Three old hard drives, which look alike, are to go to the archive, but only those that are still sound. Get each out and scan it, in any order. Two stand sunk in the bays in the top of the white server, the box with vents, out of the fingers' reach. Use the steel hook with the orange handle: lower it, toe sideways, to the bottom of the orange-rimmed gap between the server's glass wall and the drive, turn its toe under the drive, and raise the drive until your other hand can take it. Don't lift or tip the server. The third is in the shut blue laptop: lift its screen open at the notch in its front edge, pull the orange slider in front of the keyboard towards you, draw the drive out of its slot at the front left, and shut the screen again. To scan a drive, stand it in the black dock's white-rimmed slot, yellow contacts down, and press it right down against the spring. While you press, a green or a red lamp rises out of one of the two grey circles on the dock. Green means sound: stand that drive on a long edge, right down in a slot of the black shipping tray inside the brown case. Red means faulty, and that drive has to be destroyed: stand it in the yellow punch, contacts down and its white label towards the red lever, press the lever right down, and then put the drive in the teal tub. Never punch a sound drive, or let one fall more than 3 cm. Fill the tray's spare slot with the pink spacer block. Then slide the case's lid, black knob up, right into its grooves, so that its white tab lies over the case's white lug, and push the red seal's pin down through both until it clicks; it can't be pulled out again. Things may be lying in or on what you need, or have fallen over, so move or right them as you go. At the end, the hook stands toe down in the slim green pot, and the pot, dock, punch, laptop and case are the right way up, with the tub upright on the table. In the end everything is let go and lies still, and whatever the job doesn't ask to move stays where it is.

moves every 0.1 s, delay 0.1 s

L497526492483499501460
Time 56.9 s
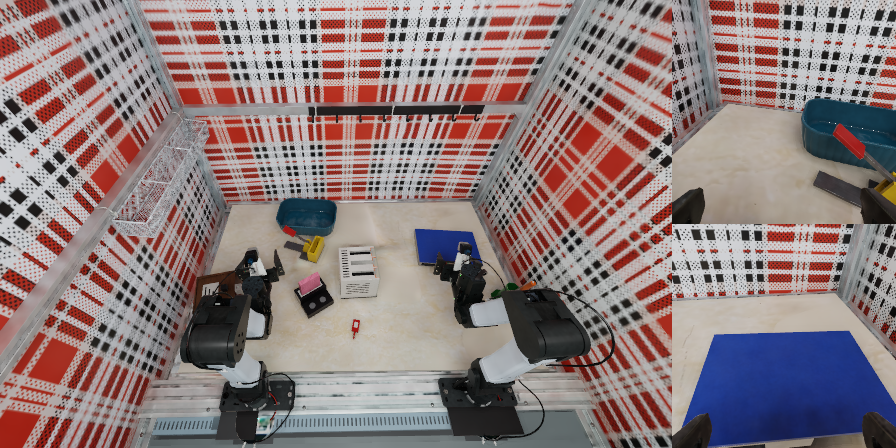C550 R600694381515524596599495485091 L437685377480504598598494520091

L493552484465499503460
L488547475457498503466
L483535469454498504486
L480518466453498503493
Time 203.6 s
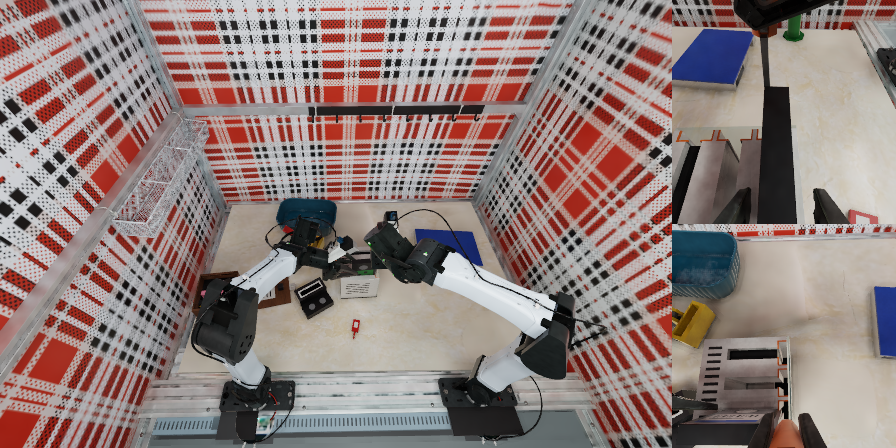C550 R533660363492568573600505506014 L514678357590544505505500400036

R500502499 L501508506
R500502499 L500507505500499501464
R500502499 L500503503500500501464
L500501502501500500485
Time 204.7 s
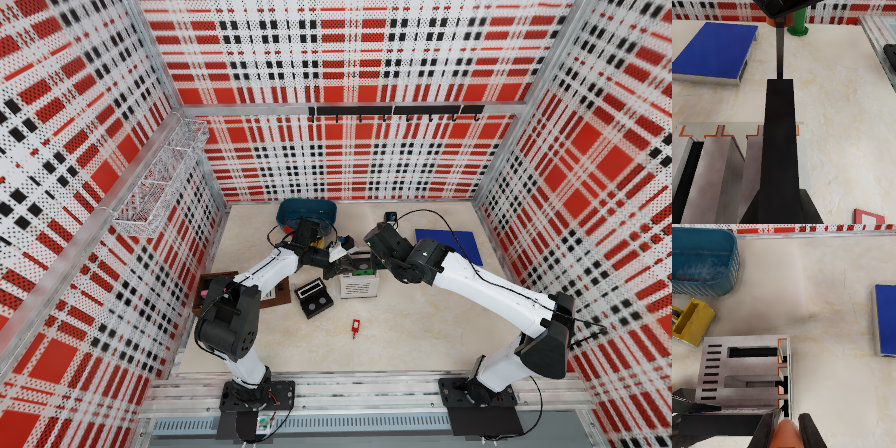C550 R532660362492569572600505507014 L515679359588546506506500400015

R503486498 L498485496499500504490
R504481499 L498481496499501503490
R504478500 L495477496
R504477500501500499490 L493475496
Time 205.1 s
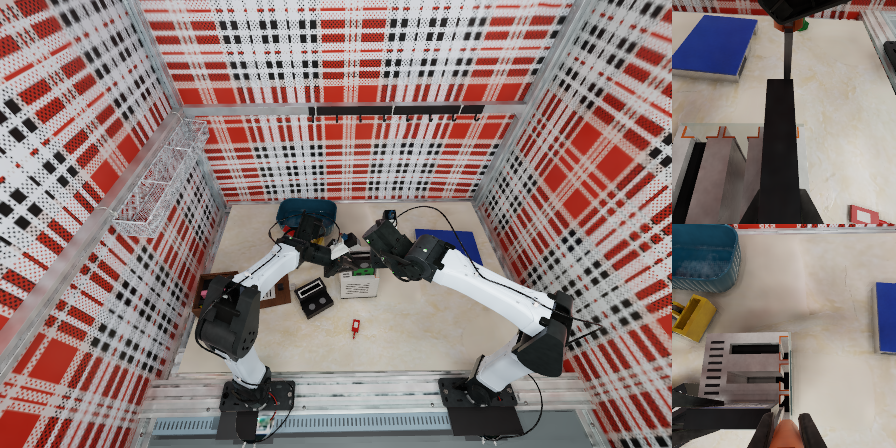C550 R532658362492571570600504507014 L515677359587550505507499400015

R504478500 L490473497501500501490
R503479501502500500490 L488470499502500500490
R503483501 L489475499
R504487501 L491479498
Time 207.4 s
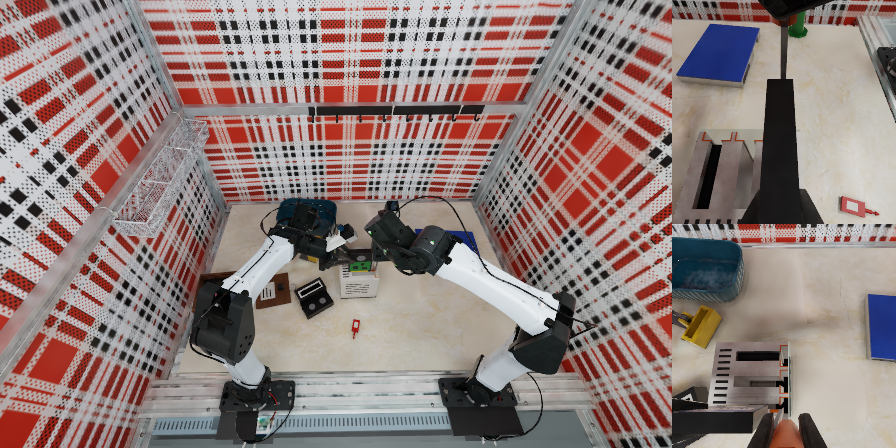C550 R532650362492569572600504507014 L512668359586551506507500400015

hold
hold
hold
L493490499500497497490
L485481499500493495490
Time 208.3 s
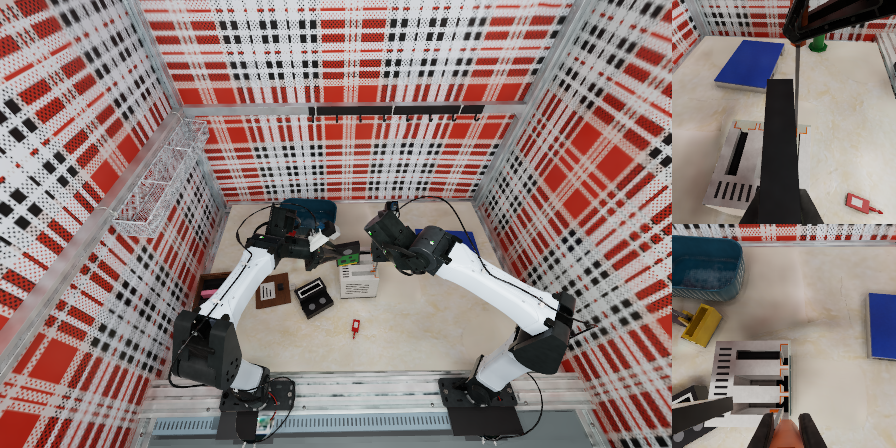C550 R532651362492570571600504508014 L499660358588542523522507403015

L440547492501479493490
L446558493500481494490
L460555496500486495490
L470547499501489496490
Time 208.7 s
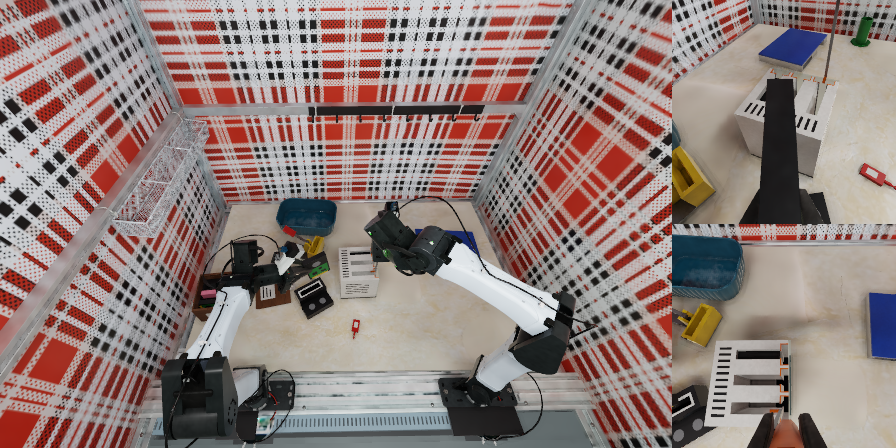C550 R532651362492570571600504508014 L478674354581537545547505412015

L484535498502493497490
L492530495502496497490
L499526494499498498490
L501522496498499498490
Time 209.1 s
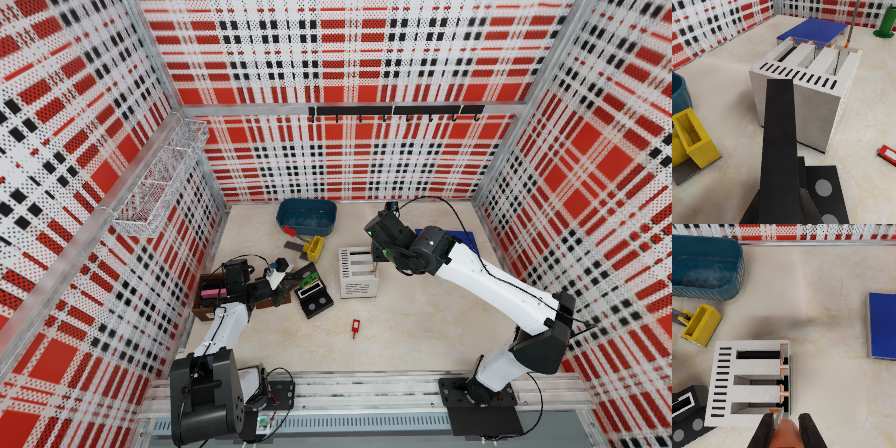C550 R532651362492570571600504508014 L472685352578534553554505416015

L501515499497500499490
L501513499496500499490
L501512497495500499490
L501511497496500499490
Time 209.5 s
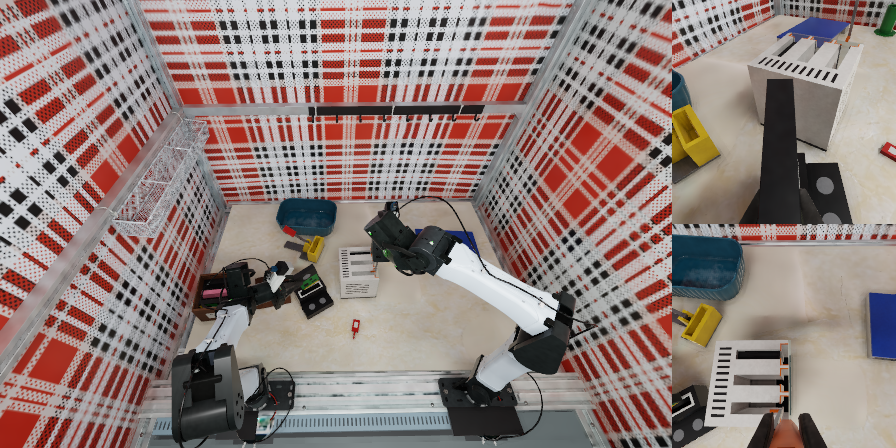C550 R532651362492570571600504508014 L472687352578533553554506416015

L501511497496499499490
L501511497496499499490
L501511497495499499490
L501509498496499499490
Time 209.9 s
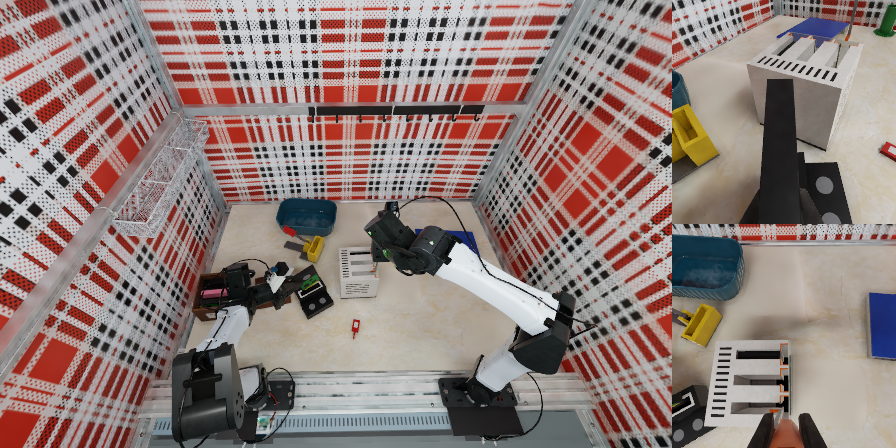C550 R532651362492570571600504508014 L472688352578532553554505416015

L501505499
L500503499
hold
hold
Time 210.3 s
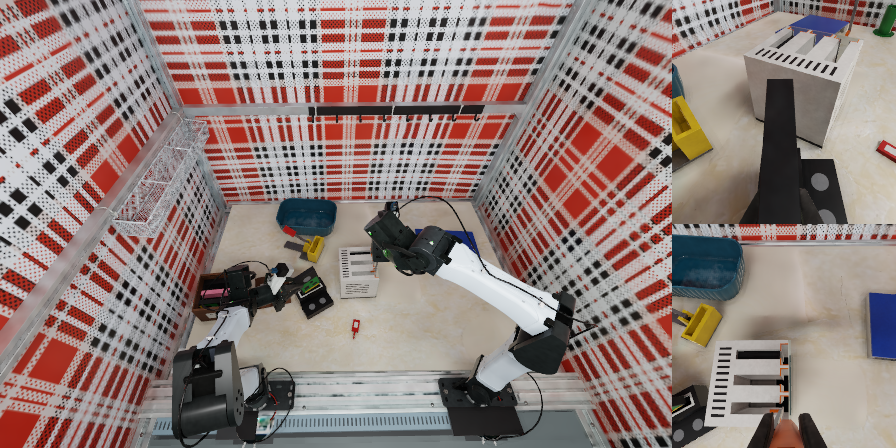C550 R532651362492570571600504508014 L472689352579533552555502416015

hold
L500502501
L500504501500501501490
L500506501
L500507501499501502490
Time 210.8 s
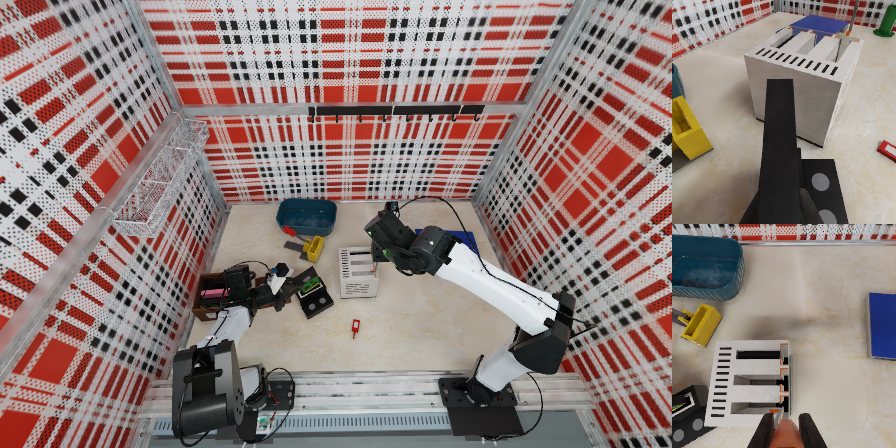C550 R532651362492570571600504508014 L472690352579533552555501417015

L500505501
L500505501
L501506501500501502490
L501507501
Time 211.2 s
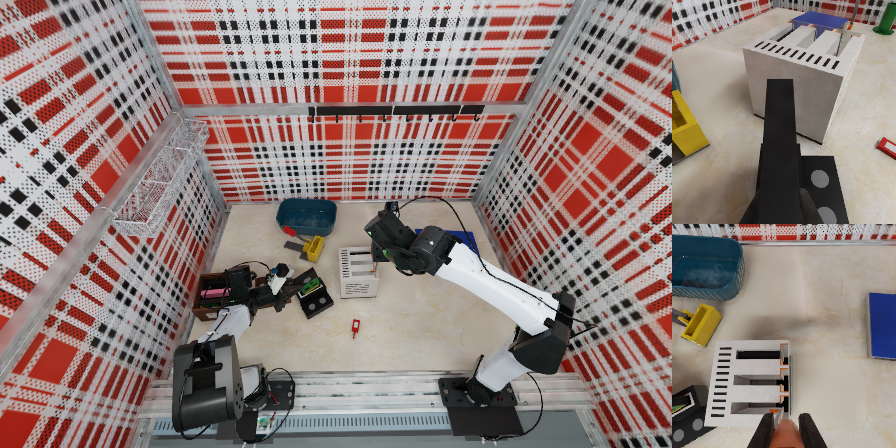C550 R532651362492570571600504508014 L472691352579534551555500416015

L501506501
L500505500
L500503500
L500502500
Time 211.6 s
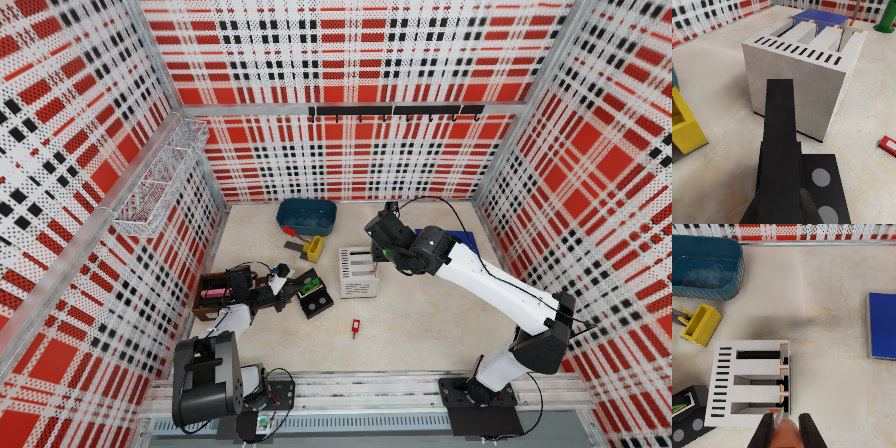C550 R532651362492570571600504508014 L472692352579535551555500416015

L500502500
L500502500
L500502500
hold
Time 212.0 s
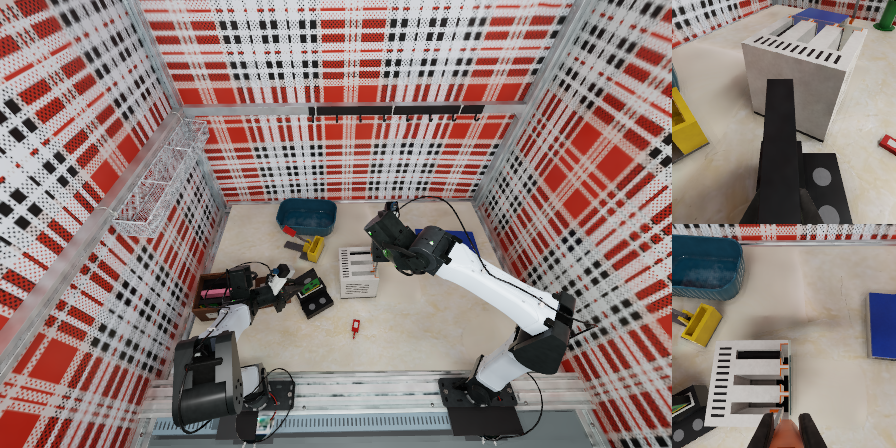C550 R532651362492570571600504508014 L472693352579535551554501416015

hold
hold
hold
L498501498
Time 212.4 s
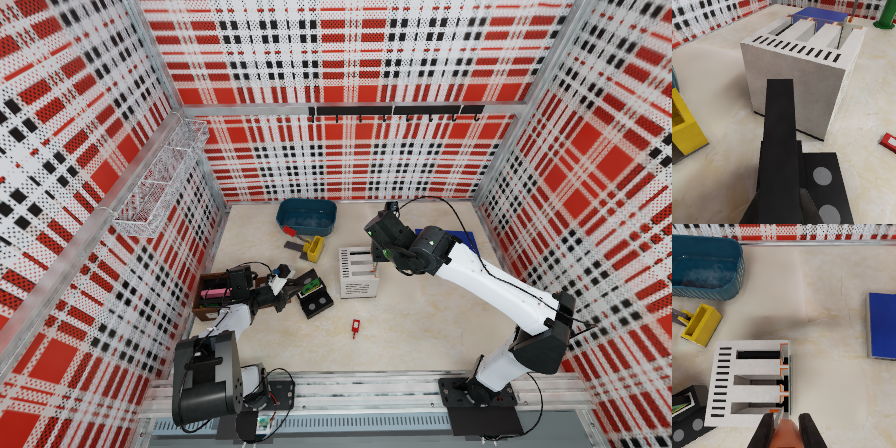C550 R532651362492570571600504508014 L472693352579535551554502416015

L496502496498500500490
L494501497
L493500497499499499490
L494498498
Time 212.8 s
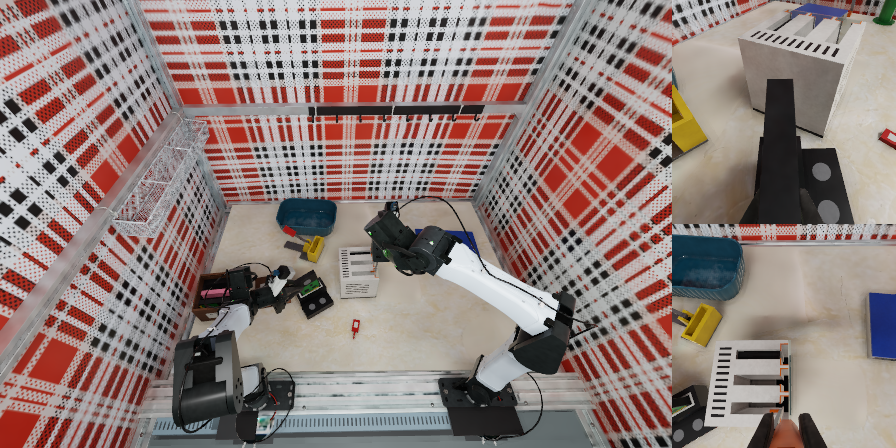C550 R532651362492570571600504508014 L471694351578536551554502416015

L496497499
L497497499
L498497499
L498497499
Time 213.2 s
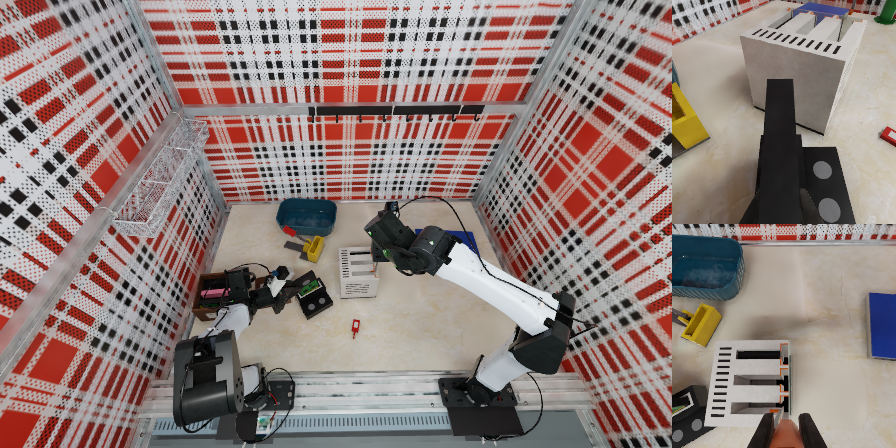C550 R532651362492570571600504508014 L471694351578536551554502416015

L498497499
L498497499
L499497499
L500498500
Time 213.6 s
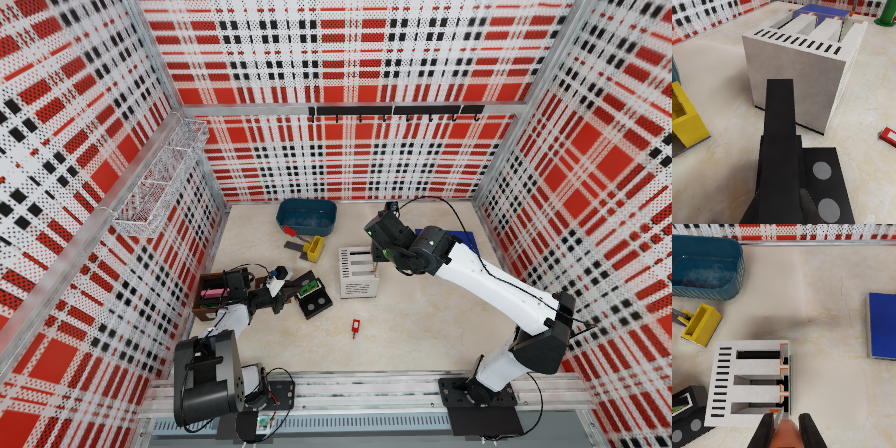C550 R532651362492570571600504508014 L470694351578535551554501416015

L501498500
L501498500
L501498500
L501498500
L501498500
L501498501
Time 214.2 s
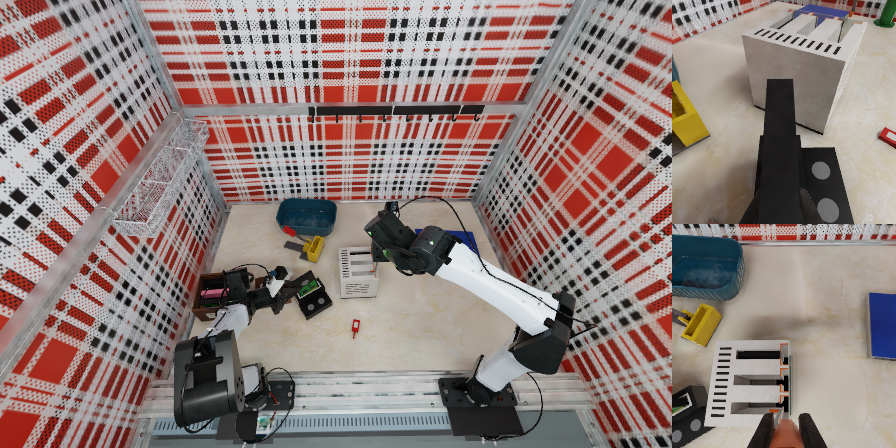C550 R532651362492570571600504508014 L470694351578535551554501416015

L501498501
L500498501
L500503500499500502490
L499508500498498503490
L500511500497498505490
L500513501496498507490
L501514502495498508490
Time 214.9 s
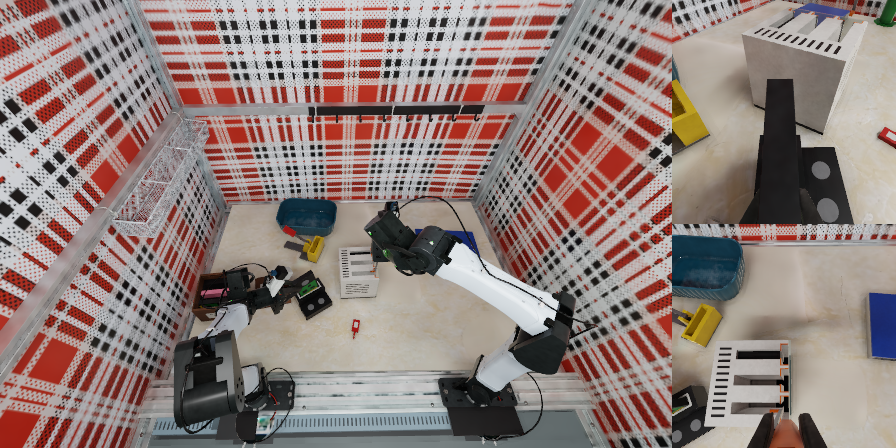C550 R532651362492570571600504508014 L470694351578536551554500416015

L501514502494498508490
L501513503495498509490
L501512504495498509490
L501512504497499508490
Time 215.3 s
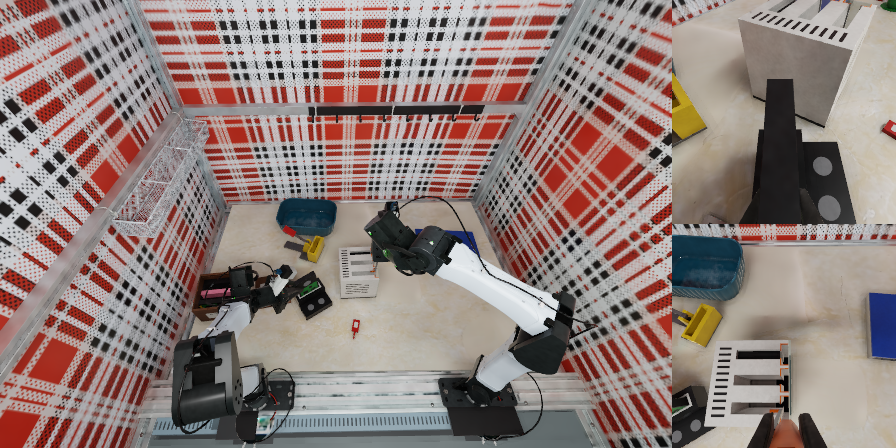C550 R532651362492570571600504508014 L471695351576542550555501416015

L501512505498499506490
L500514504498499505490
L500515504499499504490
L499512503
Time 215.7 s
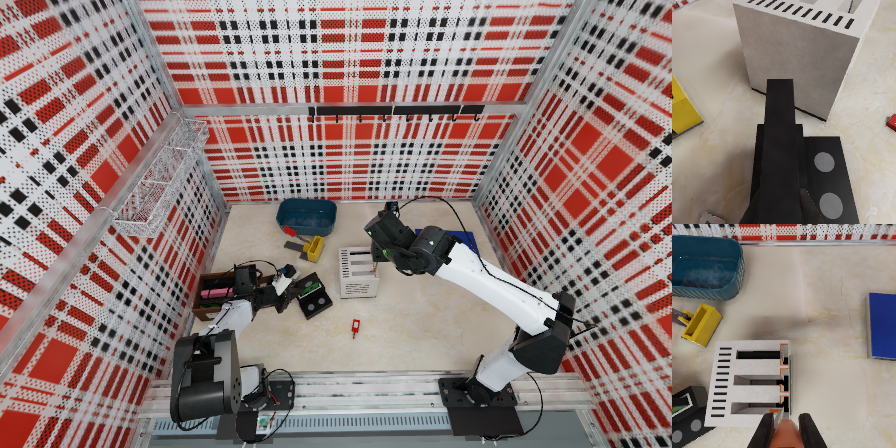C550 R532651362492570571600504508014 L472698352573547548555501416015

L499512502
L499514501499500502490
L499515500
L499513500
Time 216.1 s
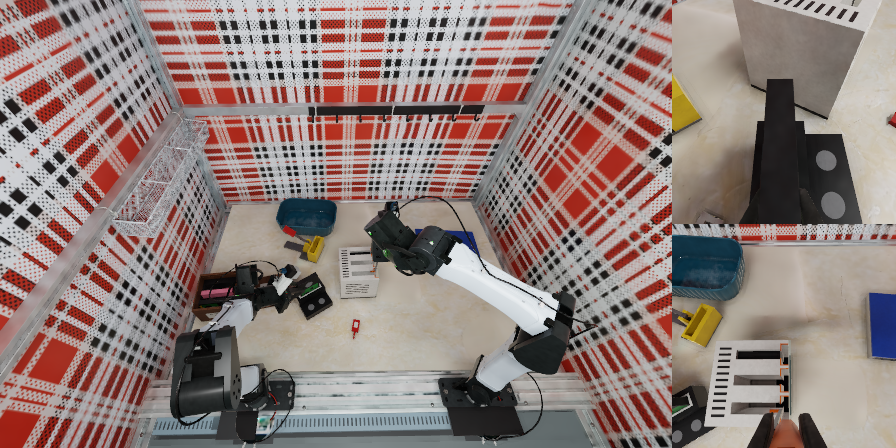C550 R532651362492570571600504508014 L472699352573548548555500416015

L499510500
L499510499
L499510499
L499510499
L499510499
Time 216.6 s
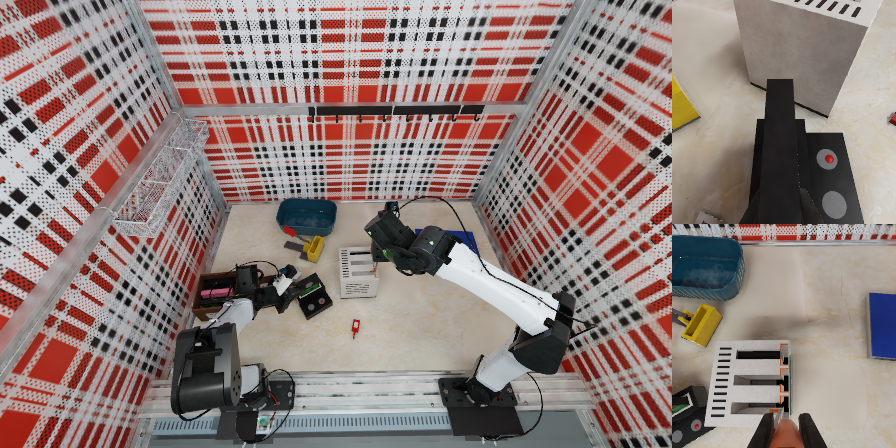C550 R532651362492570571600504508014 L472700352573548548555500416015

L499508499
L499506499
L499504499
L499504499
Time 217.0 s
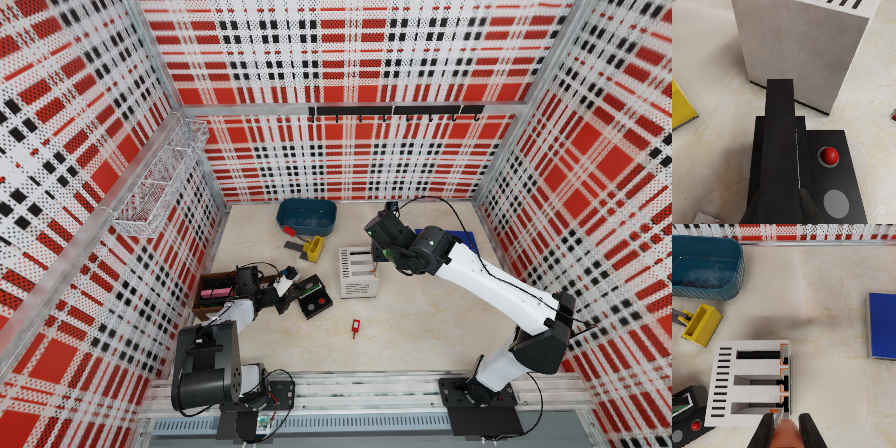C550 R532651362492570571600504508014 L472701352574548548554501416015

L499504499
L499503500
L498502500
L498502500
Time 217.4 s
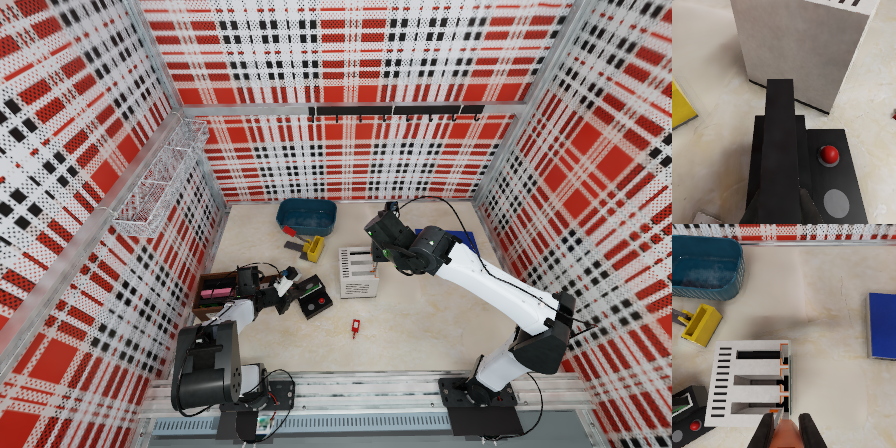C550 R532651362492570571600504508014 L472701352573548548554501416015

L498502500
L499502500
L499502500
L499502499
L499502499
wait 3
L499500499
L499497498
L499495498
L499493498499499500490
L499491499500499499490
L499489500501500499490
L500489501
